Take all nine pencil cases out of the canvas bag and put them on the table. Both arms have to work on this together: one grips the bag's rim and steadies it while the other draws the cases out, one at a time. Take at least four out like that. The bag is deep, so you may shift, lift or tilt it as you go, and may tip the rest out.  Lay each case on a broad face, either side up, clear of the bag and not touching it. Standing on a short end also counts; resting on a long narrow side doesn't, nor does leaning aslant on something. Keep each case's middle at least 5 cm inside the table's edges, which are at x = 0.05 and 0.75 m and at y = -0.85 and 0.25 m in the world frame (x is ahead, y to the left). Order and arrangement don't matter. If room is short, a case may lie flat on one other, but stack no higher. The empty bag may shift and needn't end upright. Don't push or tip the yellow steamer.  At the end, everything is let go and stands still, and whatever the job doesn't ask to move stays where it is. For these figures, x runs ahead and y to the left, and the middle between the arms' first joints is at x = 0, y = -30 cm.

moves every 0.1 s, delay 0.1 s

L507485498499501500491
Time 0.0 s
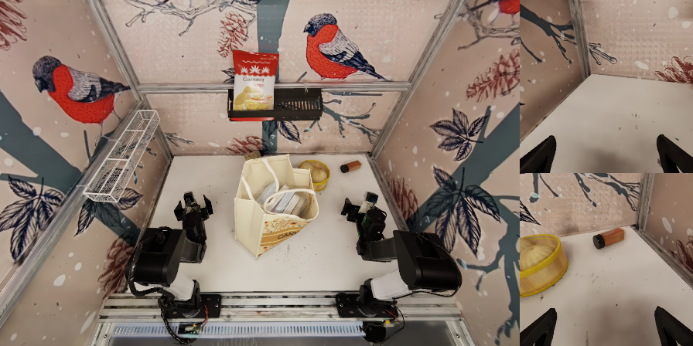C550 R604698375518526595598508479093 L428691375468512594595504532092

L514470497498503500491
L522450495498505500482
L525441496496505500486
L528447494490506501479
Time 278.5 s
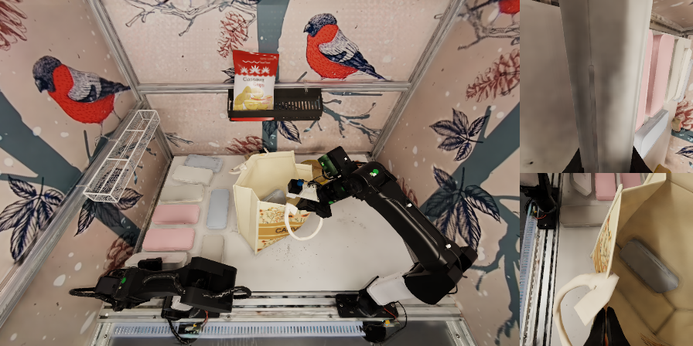C550 R528649336436577504503497600004 L406706315489573568501432573027

L503505505505501496500
L503504505505501497500
L502504505505501497500
L502503505505501498500
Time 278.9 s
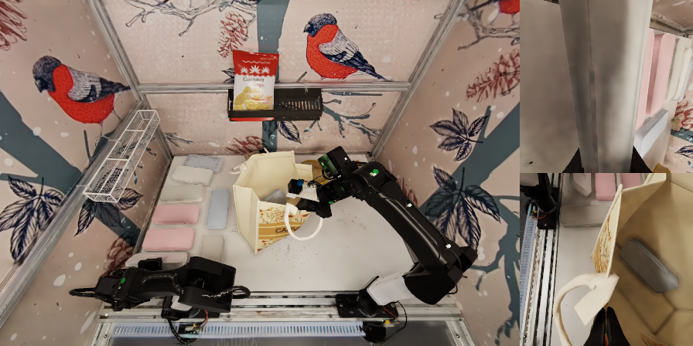C550 R528649336436577504503497600004 L406706315490573568501432573027

L502503505505501498500
L503503505505501498500
L503503505505501498500
L503503504505501497500
L503504504505501497500
L503504505505501497500
L503504505504501497500
L503504505504501497500
L502504504504500497500
L502504504504500497500
L502504504504500497500
L502504504504500497500
L502504504504500497500
L502504504504500498500
L502503504504500498500
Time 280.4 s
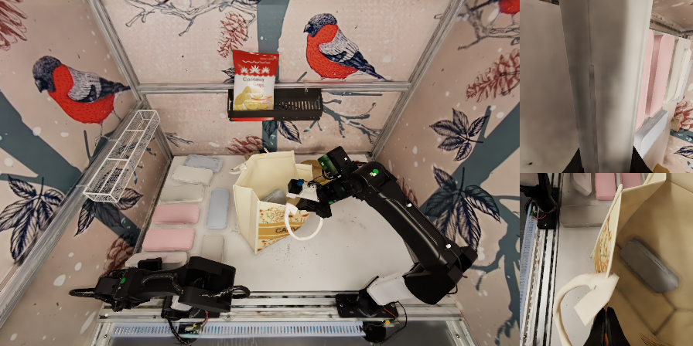C550 R528649336436577504503497600004 L406706315490573568500432573027

L502502503503500498500
L501501502503500499500
L501501502503501499500
L502501502
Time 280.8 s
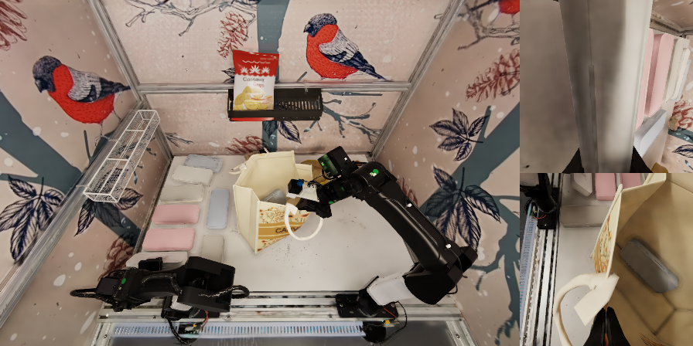C550 R528649336436577504503497600004 L406707315490572569500431572027

L502501502
L502501502
L502501502
L501501501502501499540
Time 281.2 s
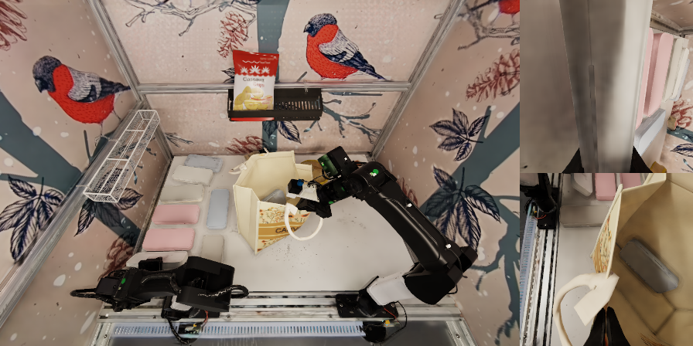C550 R528649336436577504503497600004 L406707315491571569500430572027

L501501501502501499540
L501502501501501499522
L502502500
L501502500
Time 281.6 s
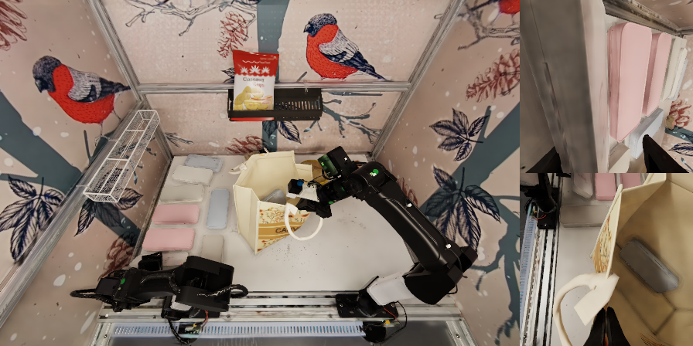C550 R528649336436577504503497600004 L406706316491571570499429571065

L501502500
L502504492
L502506484
L503507477
L506506476500504500500
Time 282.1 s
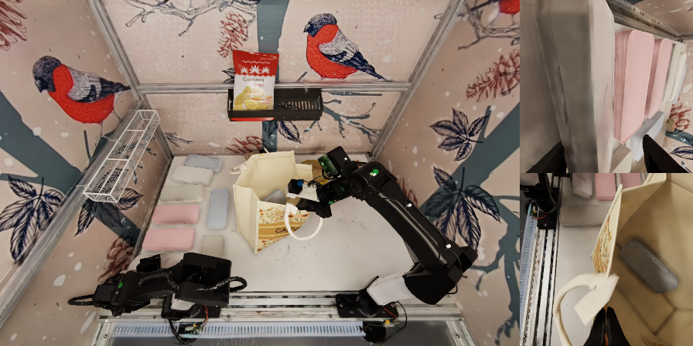C550 R528649336436577504503497600004 L405707312488571570497429571065

L507498478501506501500
L507490480501507502500
L507471485501507502500
L510457490501507500500
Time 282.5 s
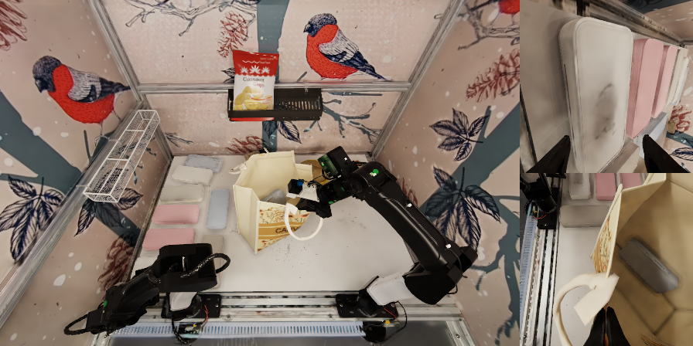C550 R528649336436577504503497600004 L403707304487570570496429571065

L511453507500508497494
L512457522499508492494
L515458537499508488489
L512455541498503485490
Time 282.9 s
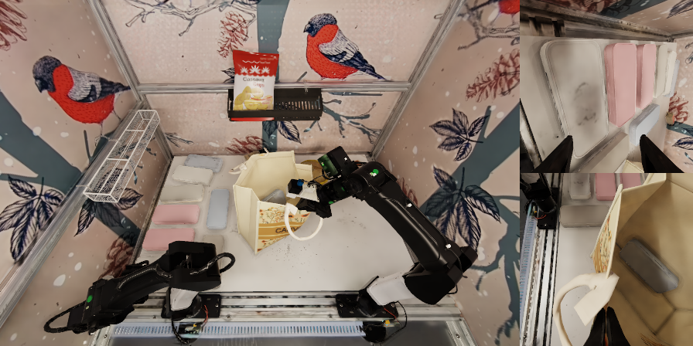C550 R528649336436577504503497600004 L402692306489571570508431572058

L511451541497499486489
L512450540495496487489
L517452538494494489489
L520454536493492491489
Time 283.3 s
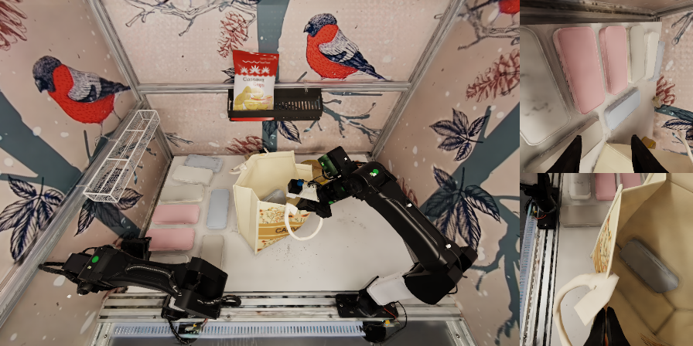C550 R528649336436577504503497600004 L407675322501572570512431571042

L524456533494491495489
L524457532494490499489
L527460531495491503489
L527462532497491506489
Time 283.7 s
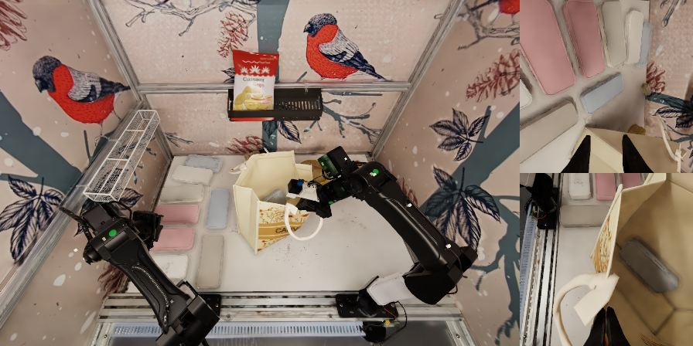C550 R528649336436577504503497600004 L418660333507573568514432572028

L526466533499493511489
L523467536501494514490
L516471534503495517492
L510475533505497518495
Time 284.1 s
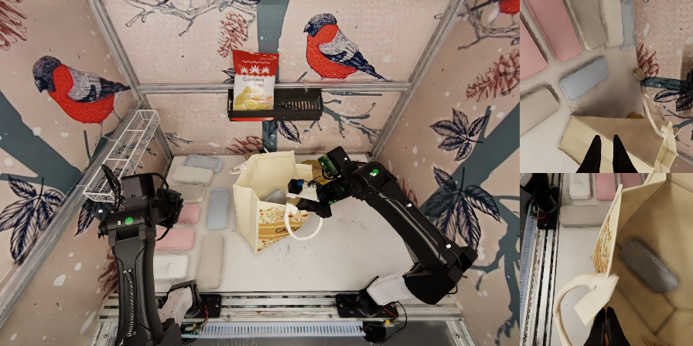C550 R528649336436577504503497600004 L438646344509574567529434569009

L501483526505496516500
L503483523506500518500
L508480524507505519500
L514480525508510521500
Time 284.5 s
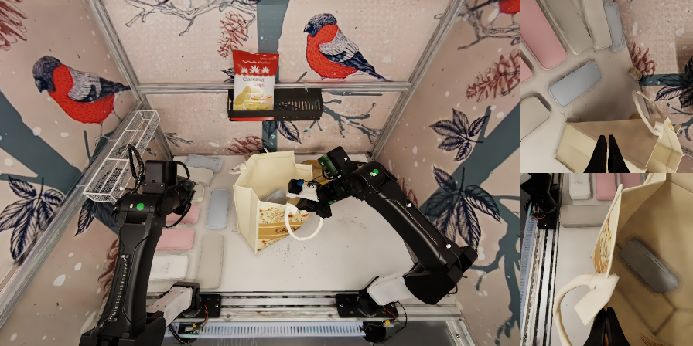C550 R528649336436577504503497600004 L443642351503573569539436566003

L514482526508513523500
L514485524507514523500
L515485523507515524500
L517486523507516524500
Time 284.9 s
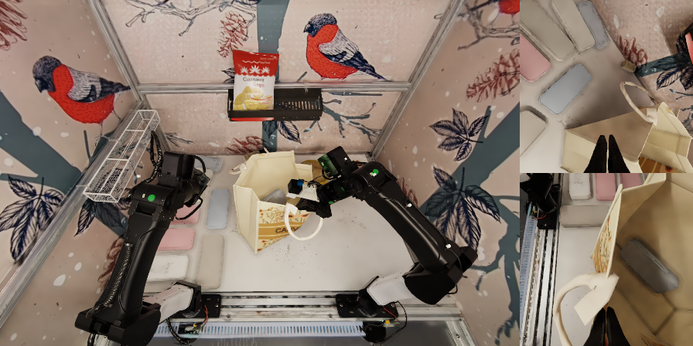C550 R528649336436577504503497600004 L452638356504569572559440554003

L518487522507517524500
L518488521506517524500
L519488521506518524500
L520489521506518523500
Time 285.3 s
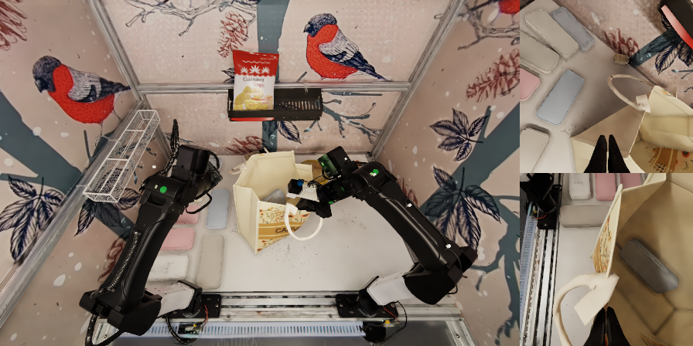C550 R528649336436577504503497600004 L462635360508567573581452535003

L521491520506518523500
L522492520505518523500
L523493521504518524500
L524495521504518524500
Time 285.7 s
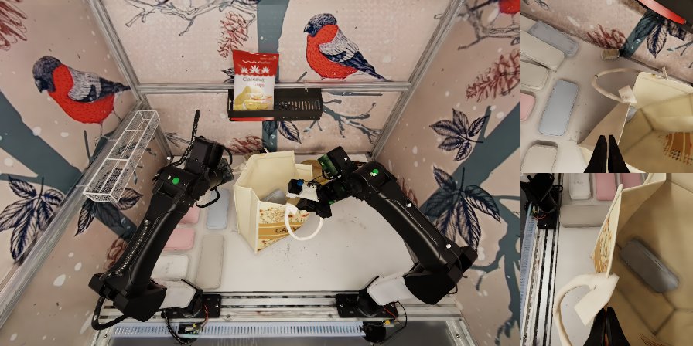C550 R528649336436577504503497600004 L471633364512567574593467515003

L524499520502518525500
L523503518500518525500
L524505518500518526500
L524510517498518526500
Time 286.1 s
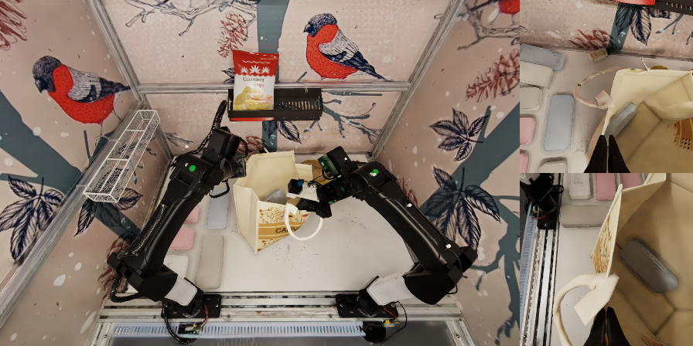C550 R528649336436577504503497600004 L481631370516568572598484494003

L524515516497518526500
L523521516495518526500
L523527515494517527500
L522534513492517527500
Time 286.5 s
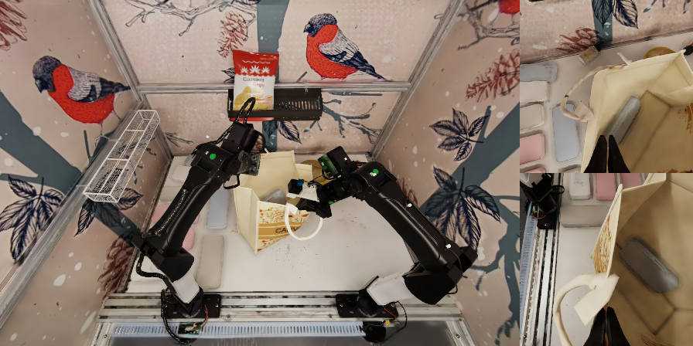C550 R528649336436577504503497600004 L491634374516573567597502474003

L521540511491516526500
L510532508493511521500
L506534505493509520500
L505536504493509519500
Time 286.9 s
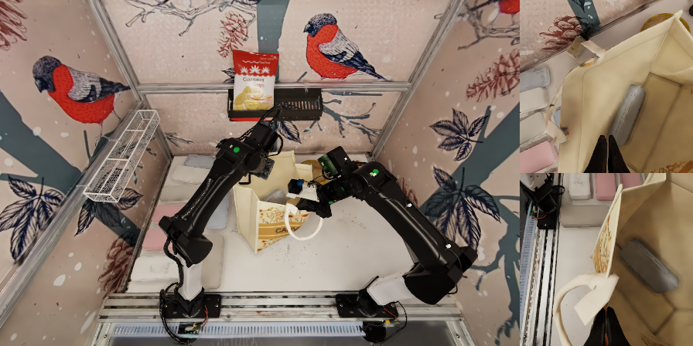C550 R528649336436577504503497600004 L500644376512581558589516458003

L505535504494508518500
L504543504492508518500
L500547503491508518500
L497553502490508519500
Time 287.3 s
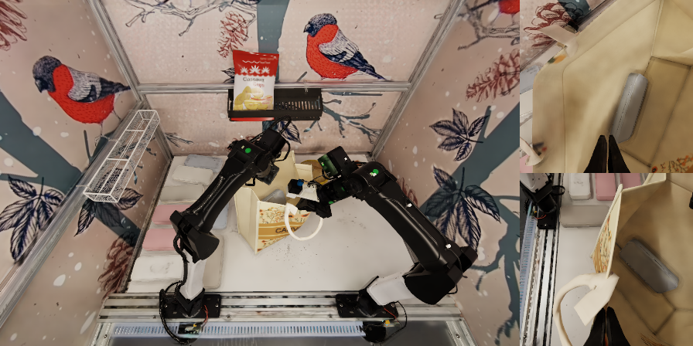C550 R528649336436577504503497600004 L502653376507586551583523449003

L496557501489507518500
L497558502489507517500
L497557502490507516500
L498543504493506513500
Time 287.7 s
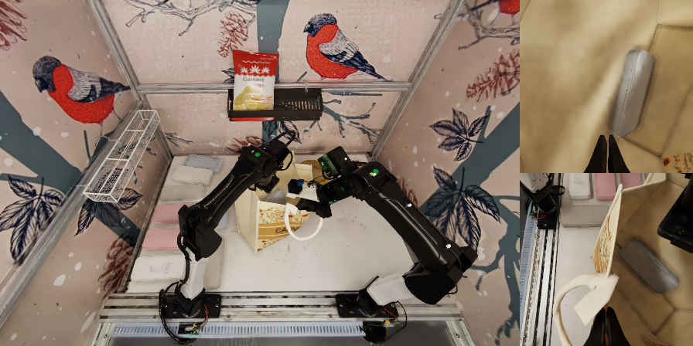C550 R528649336436577504503497600004 L501668374498592539576527441003

L498543504493505512500
L498542504493505512500
L496545503492505513500
L496538503493504511500
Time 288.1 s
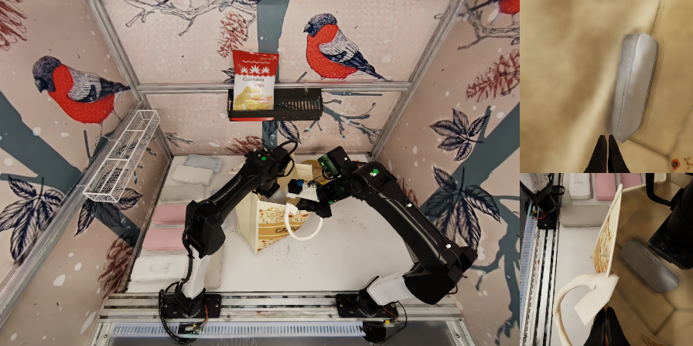C550 R528649336436577504503497600004 L501677374493594534572528436003

L495533503494503510500
L495529503495503509500
L494529502495503509500
L493529502495502509500
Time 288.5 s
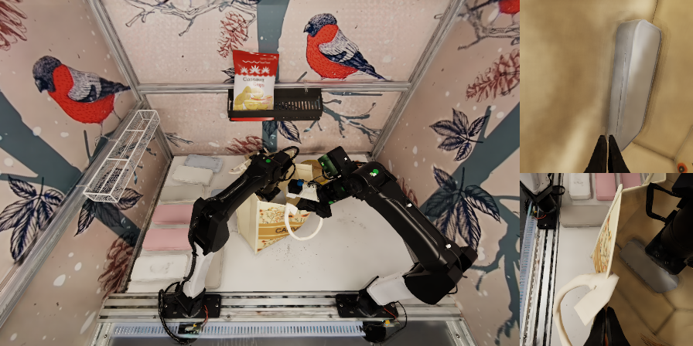C550 R528649336436577504503497600004 L502685375488595528568528432003

L493527502495502509500
L493525502496502508500
L493524502496502508500
L492523502496502508500
